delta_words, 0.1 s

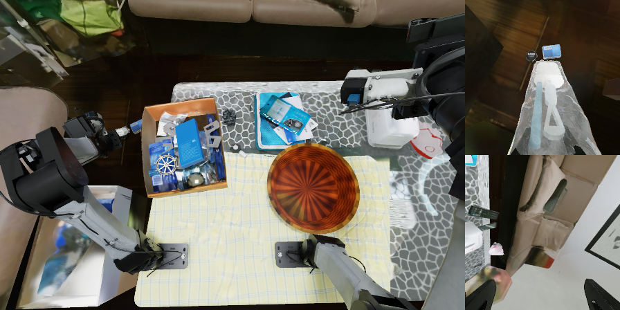R 281 270 264, 14 41 90, -30 -85 43, 92. L -459 781 346, -20 83 52, 93 -1 38, 30. Camera 736, 1 94 34, 100 -1 0

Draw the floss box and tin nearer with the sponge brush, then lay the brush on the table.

R open 1 L left 20 down 36 away 15 tipnear 3 ccw 5 tipright 1 close 30
